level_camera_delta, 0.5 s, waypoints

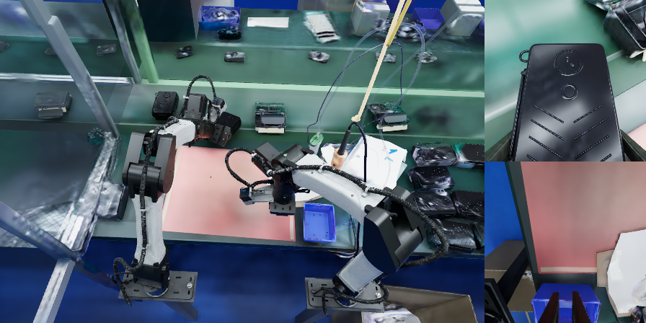R 113 787 361, 1 100 -1, 8 1 100, 12. L -80 840 694, 38 75 54, 86 -7 -51, 87. Camera 891, 1 83 56, 100 -1 0

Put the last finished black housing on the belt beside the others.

R500500500500500500499 L512473579516460500493
